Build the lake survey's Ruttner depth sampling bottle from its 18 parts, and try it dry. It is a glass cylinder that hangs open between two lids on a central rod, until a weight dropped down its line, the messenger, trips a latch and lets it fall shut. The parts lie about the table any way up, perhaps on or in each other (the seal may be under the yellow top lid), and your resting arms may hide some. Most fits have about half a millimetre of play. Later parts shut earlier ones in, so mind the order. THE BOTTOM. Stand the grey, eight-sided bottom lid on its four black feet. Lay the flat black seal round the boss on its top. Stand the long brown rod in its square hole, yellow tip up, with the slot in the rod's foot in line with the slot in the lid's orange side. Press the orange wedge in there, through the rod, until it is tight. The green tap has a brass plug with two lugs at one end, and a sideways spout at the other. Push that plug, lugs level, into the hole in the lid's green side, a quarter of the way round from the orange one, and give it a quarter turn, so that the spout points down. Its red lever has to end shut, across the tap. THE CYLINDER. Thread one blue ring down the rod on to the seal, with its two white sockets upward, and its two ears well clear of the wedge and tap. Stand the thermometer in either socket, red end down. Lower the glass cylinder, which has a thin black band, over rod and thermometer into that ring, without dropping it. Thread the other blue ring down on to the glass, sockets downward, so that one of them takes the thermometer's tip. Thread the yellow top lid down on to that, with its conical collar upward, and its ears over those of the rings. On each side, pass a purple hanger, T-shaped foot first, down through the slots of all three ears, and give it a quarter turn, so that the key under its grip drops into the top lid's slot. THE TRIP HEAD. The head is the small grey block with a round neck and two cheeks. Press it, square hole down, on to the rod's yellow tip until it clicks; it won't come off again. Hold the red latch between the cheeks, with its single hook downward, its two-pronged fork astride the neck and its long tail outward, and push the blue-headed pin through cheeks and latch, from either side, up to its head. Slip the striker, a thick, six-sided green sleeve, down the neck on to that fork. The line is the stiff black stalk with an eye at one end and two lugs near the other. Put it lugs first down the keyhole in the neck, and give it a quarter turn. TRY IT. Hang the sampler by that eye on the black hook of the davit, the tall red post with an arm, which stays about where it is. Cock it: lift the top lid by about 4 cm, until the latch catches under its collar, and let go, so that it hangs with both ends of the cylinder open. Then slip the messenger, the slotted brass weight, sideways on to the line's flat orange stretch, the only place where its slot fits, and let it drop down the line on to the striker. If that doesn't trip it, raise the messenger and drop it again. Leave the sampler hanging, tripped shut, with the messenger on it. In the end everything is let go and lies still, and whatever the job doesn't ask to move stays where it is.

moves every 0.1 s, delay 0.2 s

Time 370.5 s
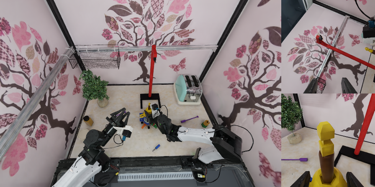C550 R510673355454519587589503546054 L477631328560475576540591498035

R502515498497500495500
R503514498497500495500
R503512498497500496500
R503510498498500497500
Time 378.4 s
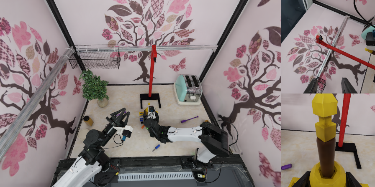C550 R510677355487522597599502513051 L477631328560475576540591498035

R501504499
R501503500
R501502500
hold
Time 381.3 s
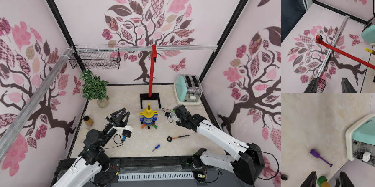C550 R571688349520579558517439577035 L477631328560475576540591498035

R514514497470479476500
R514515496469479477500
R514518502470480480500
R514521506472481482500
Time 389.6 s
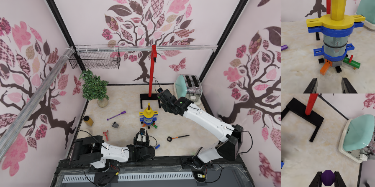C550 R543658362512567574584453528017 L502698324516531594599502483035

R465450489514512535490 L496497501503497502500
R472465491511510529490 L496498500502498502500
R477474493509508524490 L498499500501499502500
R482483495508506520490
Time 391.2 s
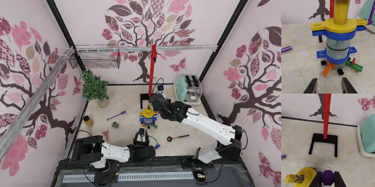C550 R526646355499555584599492507017 L501697325512528595599503486035

R491492501502499507490
R493497501500498504490
R501503500498499498490
R505505500498500495490
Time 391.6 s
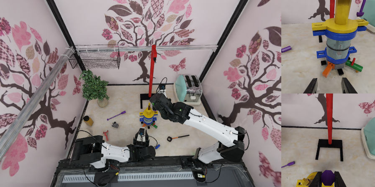C550 R523641355493549587600504506017 L501697325512528595599503486035

R506505500498500494490
R506505500498500494490
R505504499498500495490
R503503499499500496490
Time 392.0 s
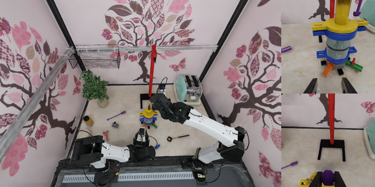C550 R522641355491550586600505507017 L501697325512528595599503486035

R502502500
R501502501
R501502501
hold
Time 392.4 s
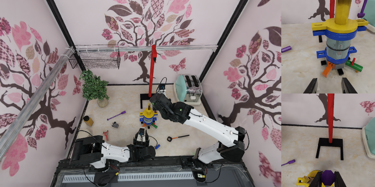C550 R523642354493551586600501508017 L501697325513528595599503486035

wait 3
R501503501501501499490
R502505501503501498490
R502505501503501498490
R501504501
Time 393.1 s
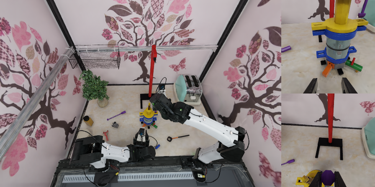C550 R524642355493551586600500507017 L501697325513528595599503486035

hold
R501497500
hold
hold
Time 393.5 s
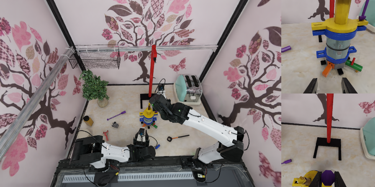C550 R524643355495550586600498507017 L501697325513528595599503486035

R501498499
R501497499
R502497499
R501498499
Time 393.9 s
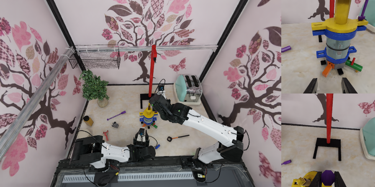C550 R524644355495550587600498507017 L501697325513528595599503486035

hold
hold
hold
hold
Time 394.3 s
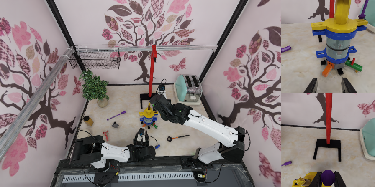C550 R524643355495549587600499506017 L501697325513528595599503486035

hold
R499501500499499500490
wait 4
R499502501
R499503501500499501490
R499505501
R499507500
R499505499
R499505499499499500490
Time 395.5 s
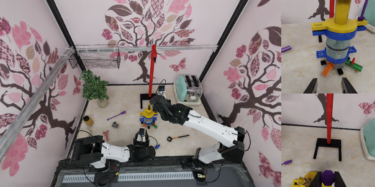C550 R524644355494549587600499507017 L501697325513528595599502486035

R499505500
R500504500
R500503500
R500503500
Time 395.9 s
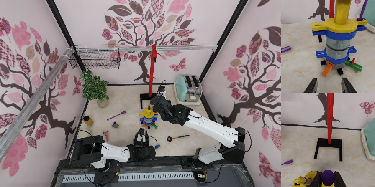C550 R524645355493549587600500508017 L501697325513528595599502486035

R500503500
R500503500
R500503500
R500502500
R501502500
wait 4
R501503500501502500490
R502505499501504501490
R500507499501504501490
R499509498501503501490
R499510499
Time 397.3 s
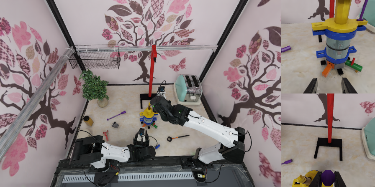C550 R524645355493549587600500508017 L501697325513528595599502486035

R500500500500500500490
R500500500
hold
R498500499
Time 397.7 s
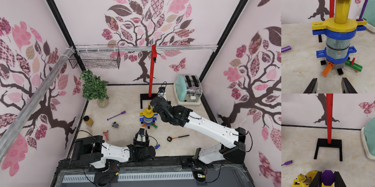C550 R524645354494548588600501507017 L501697325513528595599502486035

R499502499500496500490
R500503499500492500490
R500503499500492500490
R499501500500494500490
R497497501501505500490
R497498500501514500490
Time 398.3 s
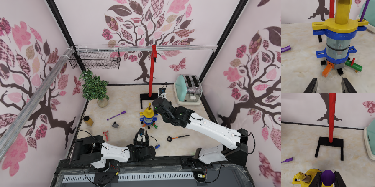C550 R524647354489549587599501512017 L501697325513528595599502486035

R498498501501514500490
R501497500502511501490
R505494499502503502490
R504492500503497503490
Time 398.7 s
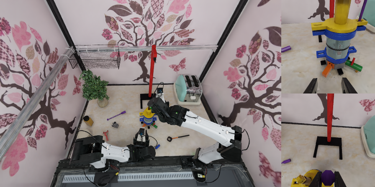C550 R523648355496550587600498505017 L501697325513528595599502486035

R503492500503496502490
R502492499502496502490
R500492501502498502490
R500493501
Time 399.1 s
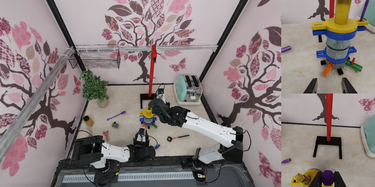C550 R524648354495550587600499506017 L501697325513528595599502486035

R500493501502500502490
R500493501502500502490
R501494501502500502490
R501494501502500502490
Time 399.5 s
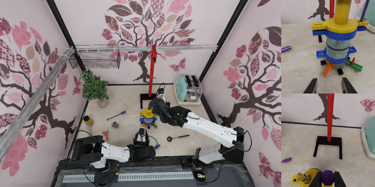C550 R524648354494550587600499508017 L501697325513528595599502486035

R501496501
R500498501
hold
hold
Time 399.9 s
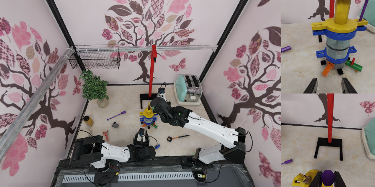C550 R524646354493548587600500508017 L501697325513528595599502486035

hold
R499502500499502500490
R497504500499504500490
R498507501499504500490
R497509501499503500490
R498509501
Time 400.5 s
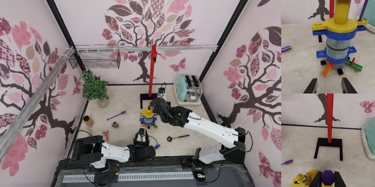C550 R524647354494548587600501507017 L501697325513528595599502486035

R498512500
R498515500
R497515500
R500500500500500500490
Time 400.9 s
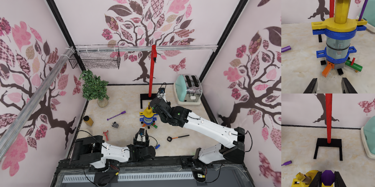C550 R524647354494548588600501506017 L501697325513528595599502486035

R500500500
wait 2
R499499499
R499498499
R499497499
R498495499
R498495499
R499495499
R499496500
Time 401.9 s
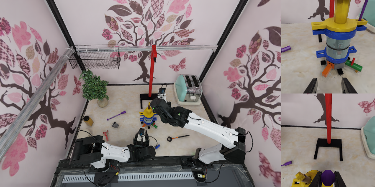C550 R524647354494547588600502506017 L501697325513528595599502486035

R499496500
R499496500
R499496500
R499497500
R498498500
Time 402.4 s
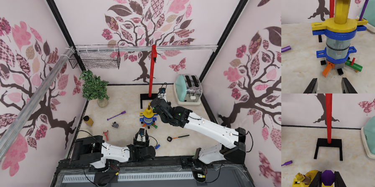C550 R524646354494548588600502506017 L501697325513528595599502486035

hold
hold
hold
hold
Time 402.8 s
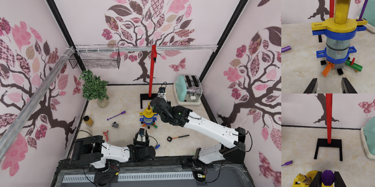C550 R524646354494548588600501506017 L501697325513528595599502486035

hold
R502501500499502499490
R503503500498503498490
R501502500498503498490
R500501500
hold
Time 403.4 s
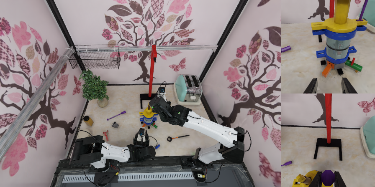C550 R524646354496549587600501504017 L501697325513528595599502486035

hold
hold
hold
R500503500
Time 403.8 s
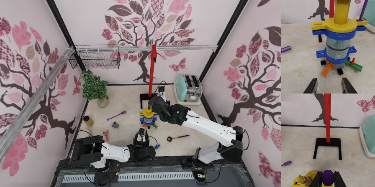C550 R524646355497550587600500503017 L501697325513528595599502486035

R500505500
R500508500501500499490
R500511500
R500511500
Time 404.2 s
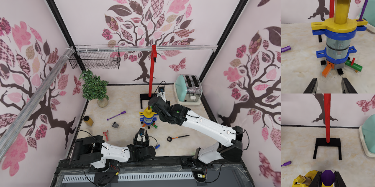C550 R524646355497549587600500503017 L501697325513528595599502486035

R500514501
R499517501
R500500500500500500490
hold
